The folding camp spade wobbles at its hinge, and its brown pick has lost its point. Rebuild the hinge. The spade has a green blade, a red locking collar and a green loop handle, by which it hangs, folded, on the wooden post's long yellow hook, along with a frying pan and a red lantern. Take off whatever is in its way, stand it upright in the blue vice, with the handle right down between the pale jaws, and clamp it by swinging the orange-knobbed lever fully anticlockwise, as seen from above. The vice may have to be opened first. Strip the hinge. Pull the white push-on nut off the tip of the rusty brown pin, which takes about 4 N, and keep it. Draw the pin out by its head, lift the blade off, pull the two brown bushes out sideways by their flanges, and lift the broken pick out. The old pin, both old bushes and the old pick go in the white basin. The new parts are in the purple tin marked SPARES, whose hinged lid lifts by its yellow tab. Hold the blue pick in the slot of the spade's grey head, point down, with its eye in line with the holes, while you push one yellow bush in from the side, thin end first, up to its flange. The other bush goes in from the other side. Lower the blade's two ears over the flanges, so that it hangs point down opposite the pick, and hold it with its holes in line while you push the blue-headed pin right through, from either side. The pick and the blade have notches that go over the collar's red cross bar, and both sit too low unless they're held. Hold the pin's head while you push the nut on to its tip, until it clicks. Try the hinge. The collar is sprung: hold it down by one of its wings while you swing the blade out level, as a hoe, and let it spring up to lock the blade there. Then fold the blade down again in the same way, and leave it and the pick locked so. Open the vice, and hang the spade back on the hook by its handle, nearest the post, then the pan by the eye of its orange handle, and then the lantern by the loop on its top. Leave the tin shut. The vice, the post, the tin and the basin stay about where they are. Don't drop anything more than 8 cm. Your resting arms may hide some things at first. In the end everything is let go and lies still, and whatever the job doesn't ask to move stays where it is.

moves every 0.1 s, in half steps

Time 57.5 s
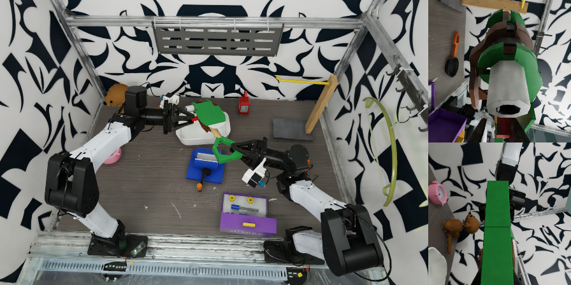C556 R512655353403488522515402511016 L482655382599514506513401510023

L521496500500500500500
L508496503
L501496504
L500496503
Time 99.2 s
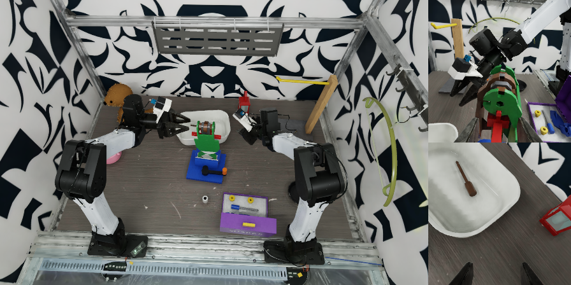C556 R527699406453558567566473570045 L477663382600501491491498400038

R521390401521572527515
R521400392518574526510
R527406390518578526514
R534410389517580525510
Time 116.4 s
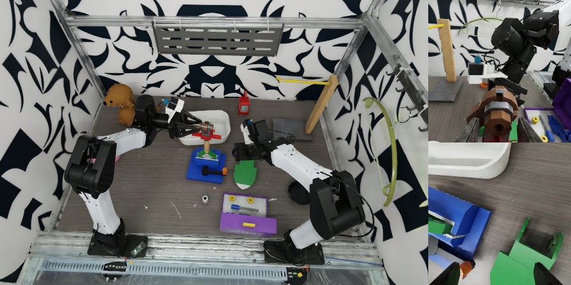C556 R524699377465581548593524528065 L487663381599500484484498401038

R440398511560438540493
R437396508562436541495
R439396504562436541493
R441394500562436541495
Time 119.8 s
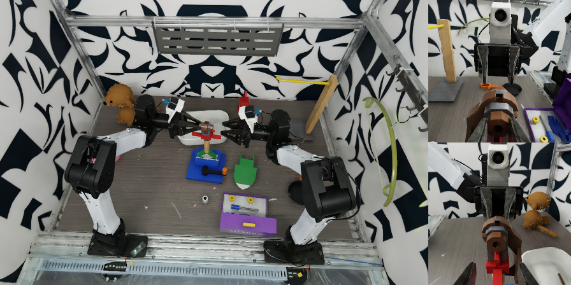C556 R505663378401501515515501599038 L487663381599500484484498401022

R444500513 L473496500
R448510511497504500500 L467494500499502501490
R471520515493504498500 L453492505
R482520513493504498500 L443490508497498503490
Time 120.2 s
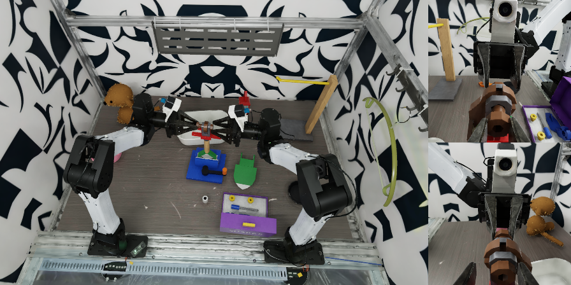C556 R496662378401500513513500599038 L483663382599500483483497401022

R489516512 L443494511494488503490
R494514508 L453494507494480505490
R494514508 L475494496492484510490
R495514507 L489500491488488514490
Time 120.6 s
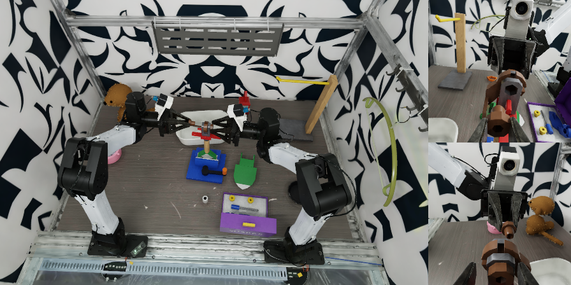C556 R496662378401500514514500599038 L477664385600503492492491401022

R495514507 L499508501481488520490
R495514507 L502512511476486524490
R497514506 L507526523468482534490
R498510504 L511546533458478540490
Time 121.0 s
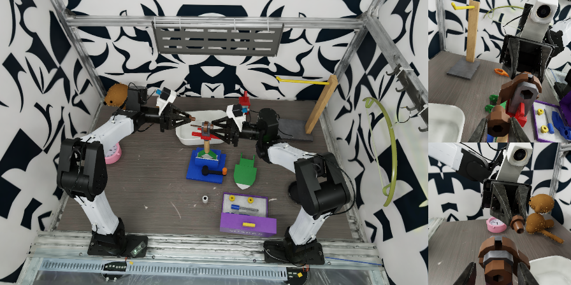C556 R495663379401501515515502599038 L478663390599514500503482402022

R500504503 L519584548448474550490
L521614556438470556490
L520632558432468559490
L518634556430468560490
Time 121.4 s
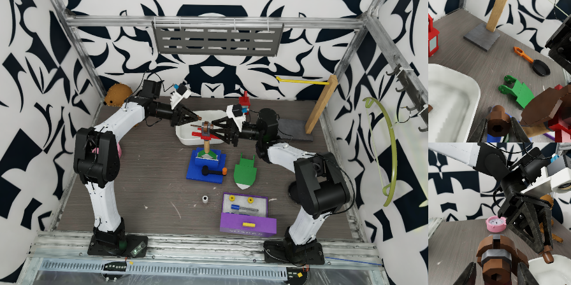C556 R495664379401501515515502599038 L483678402591540506523461411022

L516628550433468557490
L515618546436468555490
L515612540444472548490
L516608542451476541490
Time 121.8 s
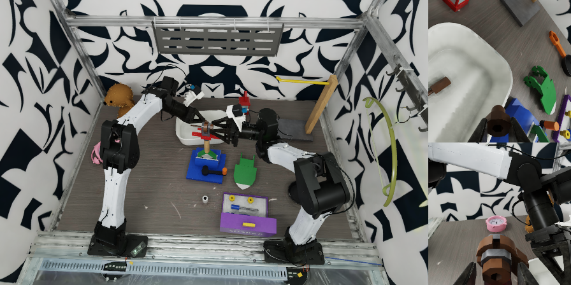C556 R495664379401501515515502599038 L488695413577563505546449428022

L514608536467482527490
L511608528481488517490
L501616499482494510490
L500616492487498506490
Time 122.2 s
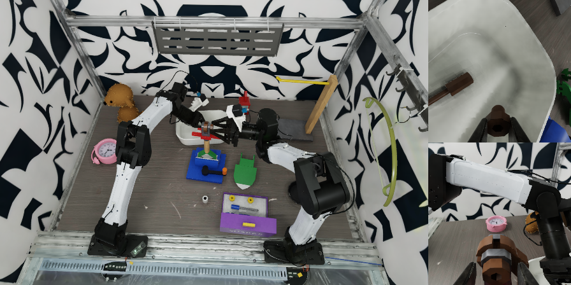C556 R495664379401501515515502599038 L490711418570571502556447436022

L501580489493500501490
L503548492
L507516496
L507502499
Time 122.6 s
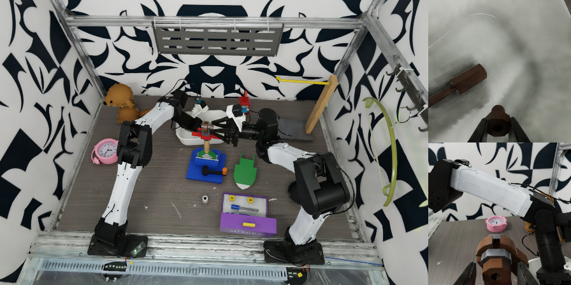C556 R495664379401501515515502599038 L489721417569572501557446438022

L506502495
L505504493
L503502492
L503500492
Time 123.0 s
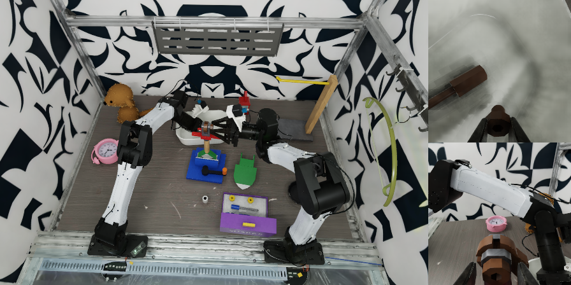C556 R495664379401501515515502599038 L489722417569572501557446438022

L503498494
L503496497
L503492497
L501492499
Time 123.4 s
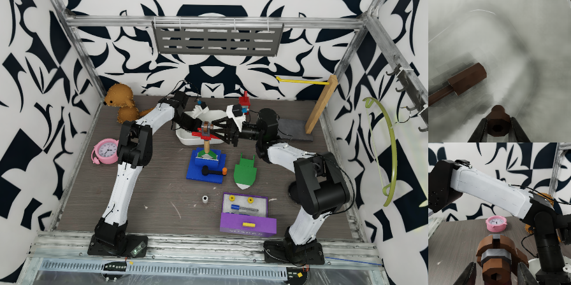C556 R495664379401501515515502599038 L489722416569572500557446438022

L501494499
L501494499
L500494500
L500496500
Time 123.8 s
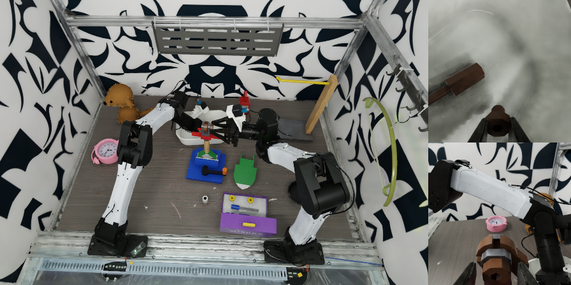C556 R495664379401501515515502599038 L490722416570572499556445438022

R500498500501500501462 L500496500500500500514
R500498500501500501462 L500496500500500500514
R500500503500502500479 L500496500500500500512
R500500503500502500479
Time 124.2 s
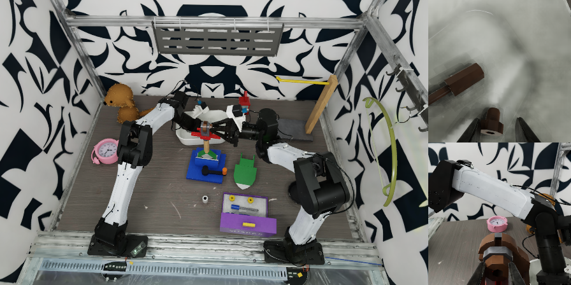C556 R495664379401501514514502599021 L490722416570571499556445438035

R500500500500502500479
L499496501
hold
hold
L490456498
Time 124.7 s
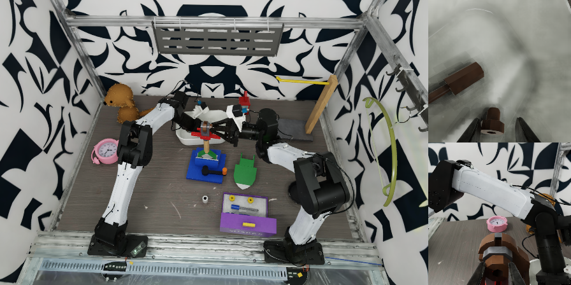C556 R495664379401501514514502599021 L490722416570572499556444439035

L480414496499502499500
R510498499 L483382502516508485500
R519496497500500500490 L490364507534514472500
R526496493 L485376486552524459500
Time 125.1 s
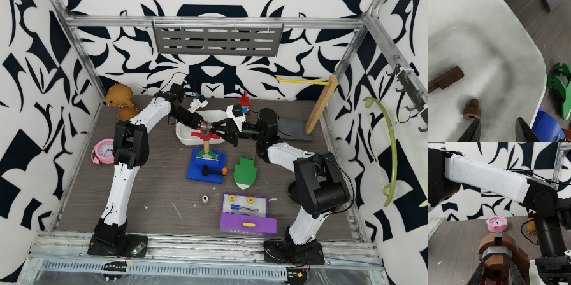C556 R495664379401501514514502599021 L489707414575567500550444433035

R530494489500496500490 L484392474562530449500
R546492485 L486414461567534445495
R558488483 L491420463570534443495
R560496486499498496490 L492422461571534441495
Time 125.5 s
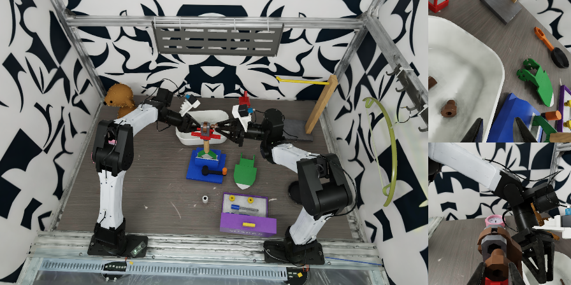C556 R501663380401501516516502599021 L486698405589546502527452417030

R553506487498498491490 L489420458573536440500
R534530496500496479490 L488416457574534442500
R522552510500496467490 L485414454574534442500
R517556528504496459490 L484420455566530448500
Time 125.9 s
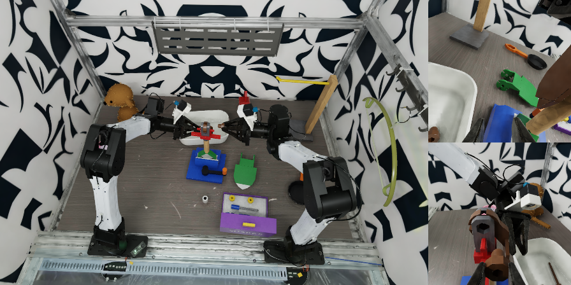C556 R506666382402508519519500598021 L484691397597524498506468405028

R518560538505496455490 L484426458561528454500
R520584552504498445490 L486438467550520463495
R522606558502500436490 L486448472541516471495
R522614572504502429490 L487466479529510479500
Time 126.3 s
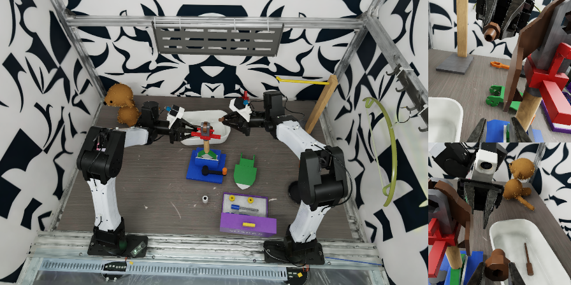C556 R507673395408533523519484597021 L483684390599504489489490401024

R518612580506502422490 L487482485521506487500
R508610584507504421490 L489496494512502492500
R499608579507502418490 L490504501506498497500
R488606573506502420490 L493512507
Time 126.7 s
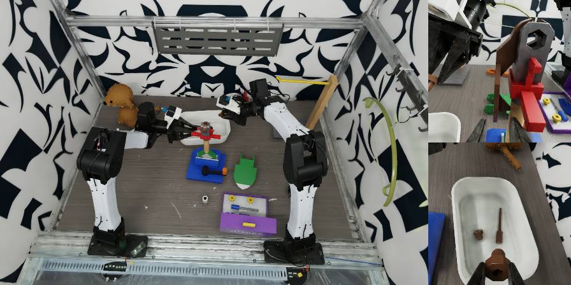C556 R506686413428562531514469594021 L483680388599500485485498401024

R483604574506504420490 L491518508
R476600572507504430490 L491516508
R474596569509504438490 L491518508
R477600553508502458490 L494516508
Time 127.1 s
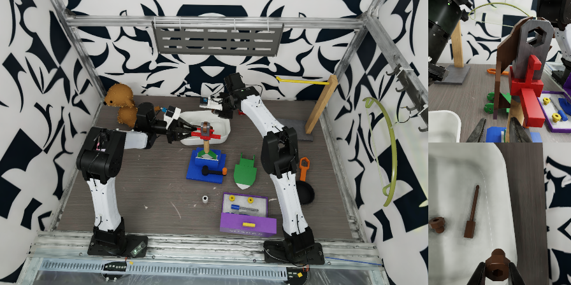C556 R498698429452578541504456590021 L482681388599501486486497401024

R482604540507500472490 L497512508
R498622507495498486490 L500510506
R503630494492496494490 L501508504
R506596489490496498490 L501504504
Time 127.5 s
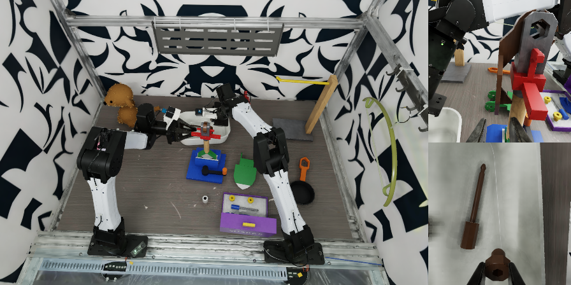C556 R497716430461583539500457590021 L481682389599501487487497401024

R502554493496494501490 L501502504
R496514501501494504490
R497504500500494506490
R497506494497496503490
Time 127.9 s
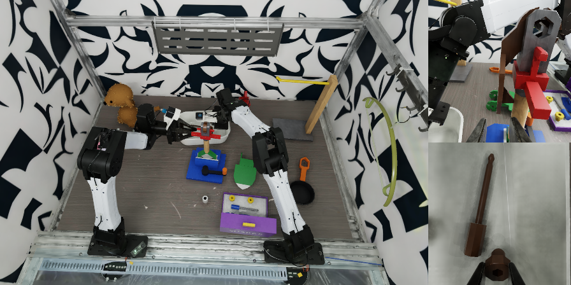C556 R497720430461583540500457590021 L481683389599501488488497401024

R499506493496496504490
R498506491496496504490
R498506491496496504490
R496504493497496503490
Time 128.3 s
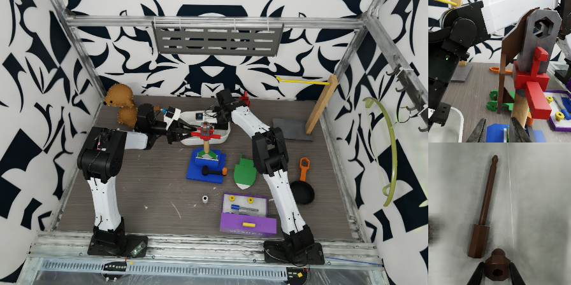C556 R497721430460583539499457590021 L481683389599501488488497401024

R499500496
hold
hold
hold
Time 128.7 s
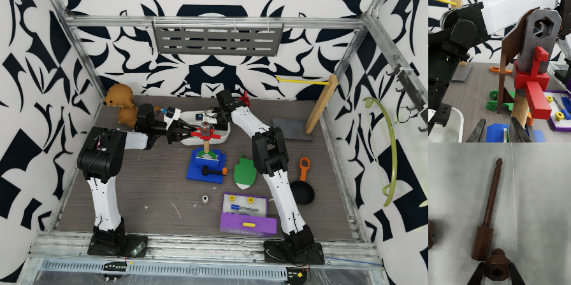C556 R496721429459583538498458591021 L481683389599501488488497401024

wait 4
R501496501
hold
hold
hold
R500496500500500500514 L523500496500502497500
R500498500500500500514 L547500493500504497500
R500498500500500500513 L554500492
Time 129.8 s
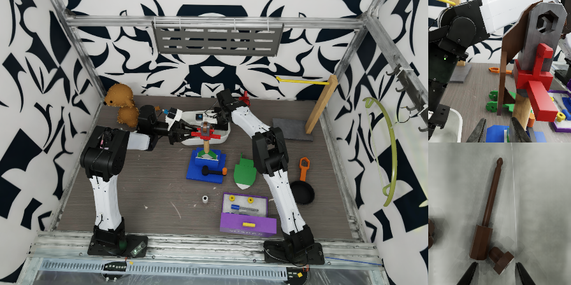C556 R496721429459583538498458591034 L484684388599500486486497401024

L554492489
R513460488494502497500 L536484495503502500500
R524424476489504497500 L520486501
R540388464487516498500 L511490503
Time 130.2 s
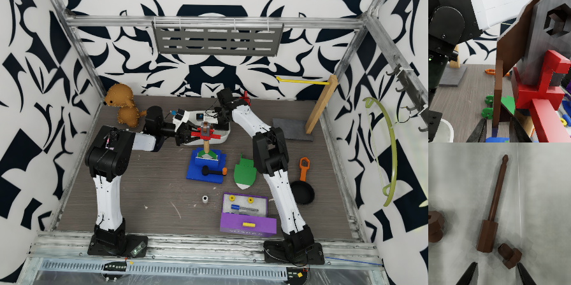C556 R498719427461585534498462593034 L490684387599500484484497401024

R552362456490526498500 L508490500
R573366429483544496500 L507490499
R591392404475558493500 L507490499
R599432386464566490505 L507488499
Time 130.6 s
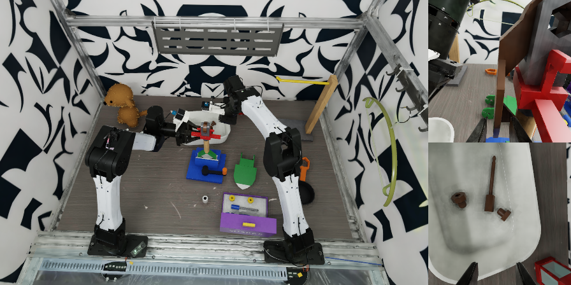C556 R508697417467587536515468593035 L490684387599501485485496401024

R600456383460568488505 L507488499
R584472378458572489500 L504488499
R573480369458574489500 L504488499
R560486360457578488500 L501488499
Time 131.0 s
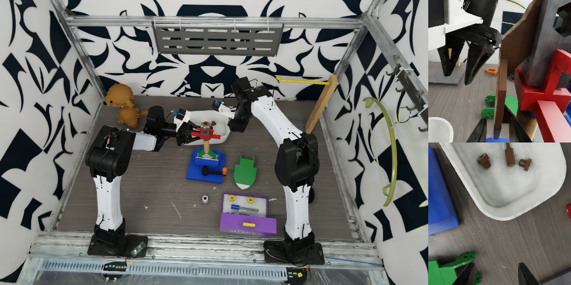C556 R520691399481595526544484588039 L490685387599501485485496401024

R549490357460582488500 L501488499
R536498355458580486506 L501488499
R529506353458578486506 L501488499
R525508354458578486506 L501488499
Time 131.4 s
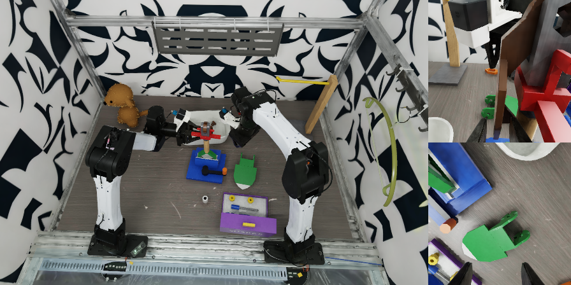C556 R524689381490599513569497572044 L490685387599501485485496401024

R523510353457580488500 L501488499
R515514355460580488500 L501488499
R506520357461580489500 L501488499
R487532363462578491500 L501488499
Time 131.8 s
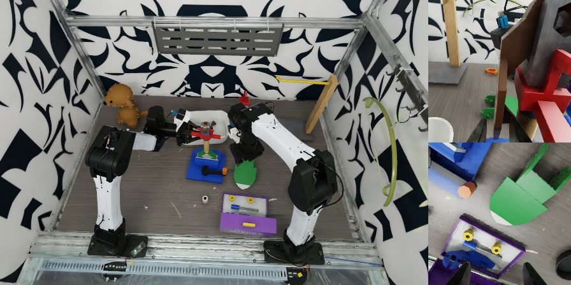C556 R526692360497600496590504542047 L490685387599501485485496401024

R474540370462576494500 L501488499
R456554376463574495506 L501490499
R444564381466572495506 L500490500
R444572378468560491506 L500490500
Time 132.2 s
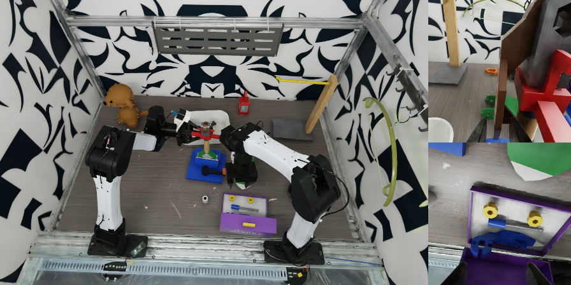C556 R519703337496597476600505507053 L491684387599501485485496401024

R450576376468550488500 L500490500
R468548416479536492500 L499490499
R481522458489524497500 L499490499
R489502491497516500500 L499490499
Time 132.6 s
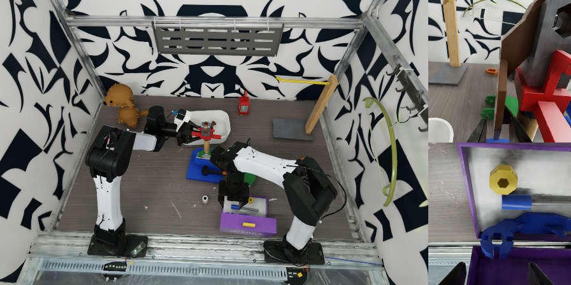C556 R514710324495594466600503492055 L491684387599501485485496401024

R499498496499510496500 L497492500
R506498495497506494500 L499492501
R507498493497504494500 L499492501
R507498493 L499492501
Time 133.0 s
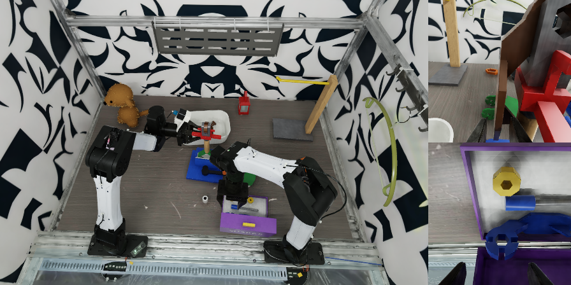C556 R513711324493594467599503488055 L491684387599501485485496401024

R507498493 L499492501
R507498493 L499492501
R506498495 L499492501
R504498499 L499492501
